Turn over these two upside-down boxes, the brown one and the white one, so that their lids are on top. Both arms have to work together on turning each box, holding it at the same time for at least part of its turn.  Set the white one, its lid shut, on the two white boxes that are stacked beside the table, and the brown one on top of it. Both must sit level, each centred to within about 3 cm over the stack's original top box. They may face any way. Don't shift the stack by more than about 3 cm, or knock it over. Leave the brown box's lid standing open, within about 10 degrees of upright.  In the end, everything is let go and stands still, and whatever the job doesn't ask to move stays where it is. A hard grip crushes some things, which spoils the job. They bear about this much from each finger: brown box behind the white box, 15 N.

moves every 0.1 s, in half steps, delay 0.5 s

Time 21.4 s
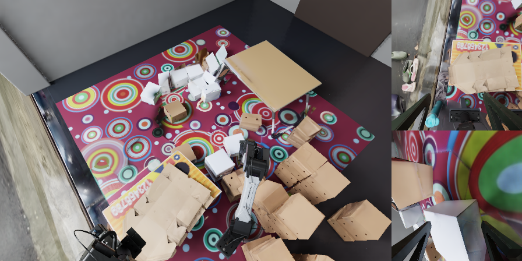C560 R578801394515575564496565425090 L437691253465588531568502573092

R498536496493498496500
R498536496493498496500
R498530493493498496500
R497526489493500496500
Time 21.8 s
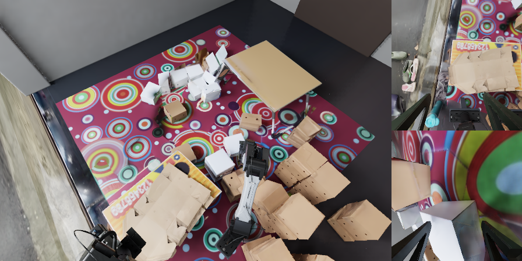C560 R578802394515575564496565424090 L437691253465588531568502573092

R495526485493500499500
R494526483492500500500
R494524483492500500500
R494524483493500502500
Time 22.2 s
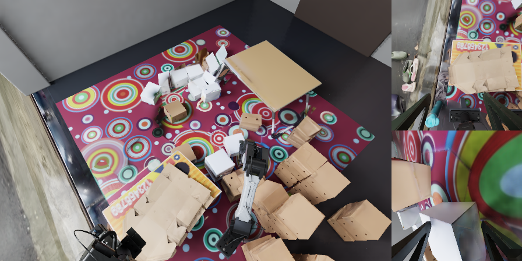C560 R579803396515575565497566425090 L437691253465588531568502573092

R492524482493500502500
R492524482493500502500
R492522482493500502500
R492522482493500502500
